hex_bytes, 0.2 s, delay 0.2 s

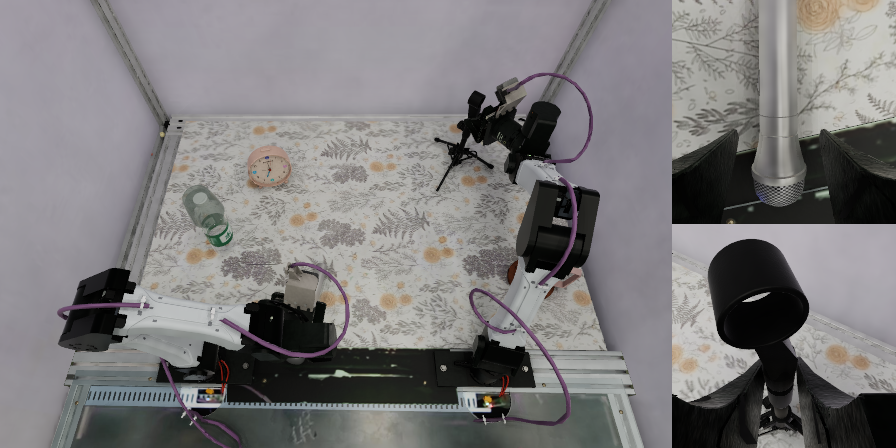R 326 757 746, -51 11 85, 86 0 51, 22. L -96 881 258, 15 79 59, 97 -1 -24, 60. Camera 945, -2 86 51, 100 2 0

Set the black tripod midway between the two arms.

800800800800800800FFF8008008008008008004B2
